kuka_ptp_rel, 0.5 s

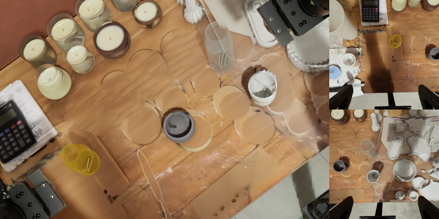R joints -13 77 98 -84 -5 -11, 275 -270 319, 47 -2 -88, -3 -100 0, 94. L joints 12 78 98 -83 6 12, 282 260 315, 46 -2 -89, -3 -100 0, 94. Camera 6 10 919, 40 -3 -92, -55 -80 -22

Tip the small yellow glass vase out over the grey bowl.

L: PTP_REL {A1 -9.39, A2 -12.98, A3 -27.31, A4 24.85, A5 -7.75, A6 -14.13}
